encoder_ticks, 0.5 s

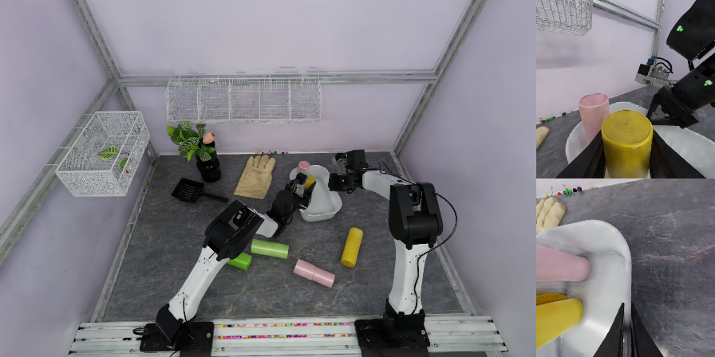R joints 5 124 87 -19 -15 4, 525 -214 49, 51 31 -80, 17 -95 -26, 4. L joints -42 142 83 63 -4 0, 492 -113 112, 80 -60 5, -60 -80 -1, 42. Camera -124 51 872, 64 -1 -77, -1 -100 0
2105,3464,3035,1836,1875,2092,4,1569,3669,2988,2766,1998,2050,42

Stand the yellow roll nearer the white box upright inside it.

2105,3464,3035,1836,1875,2092,0,1559,3692,3017,2776,1966,2051,0
